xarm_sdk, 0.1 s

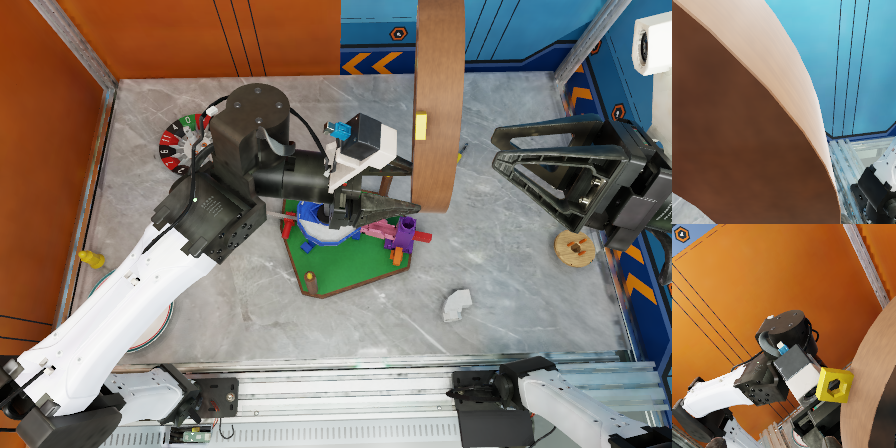R 194 -120 569, 35 94 -4, 79 -32 -53, 41. L 231 -71 428, -10 -99 -11, -99 11 -5, 42. Camera 33 21 837, 36 -1 -93, -3 -100 0
right.set_servo_cartesian([193.7, -120.5, 568.8, -94.6, -57.8, -16.5])
right.set_gripper_position(381)
left.set_servo_cartesian([231.4, -70.5, 428.1, -152.7, -83.1, -123.3])
left.set_gripper_position(390)

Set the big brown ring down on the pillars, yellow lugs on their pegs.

right.set_servo_cartesian([193.6, -120.4, 568.7, -94.6, -57.8, -16.5])
right.set_gripper_position(376)
left.set_servo_cartesian([208.8, -62.9, 467.4, -93.3, -80.4, -185.8])
left.set_gripper_position(0)
